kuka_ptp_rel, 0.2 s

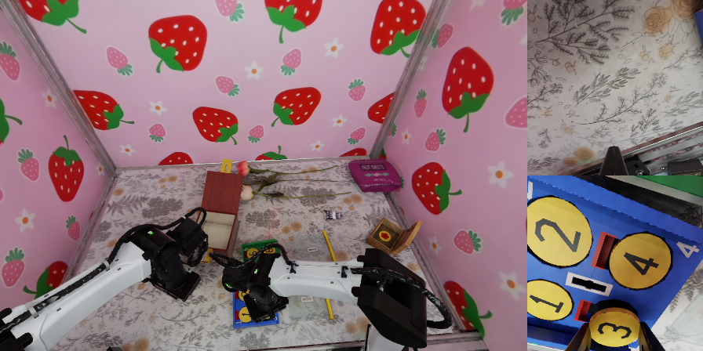R joints 63 100 64 -54 0 42, 132 -41 41, -1 0 -100, 36 -93 0, 39. L joints -38 80 61 -72 0 -7, 173 174 113, -2 1 -100, -51 -86 0, 0. Camera -75 -23 810, 68 -5 -73, -7 -100 0

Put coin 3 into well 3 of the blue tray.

R: GRIP(0.0)
